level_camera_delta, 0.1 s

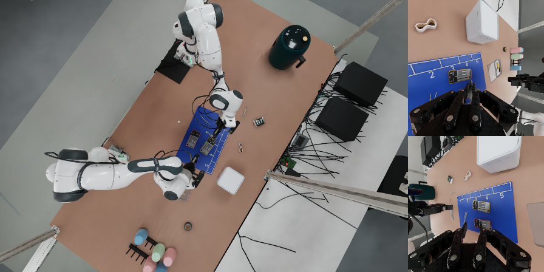R -49 1195 6, 32 80 51, -40 60 -69, 36. L 70 1235 150, -33 75 -57, -46 -65 -60, 14. Camera 1423, 0 99 12, 100 0 0

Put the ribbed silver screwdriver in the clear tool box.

R551489559515501494499 L500494469497494511486
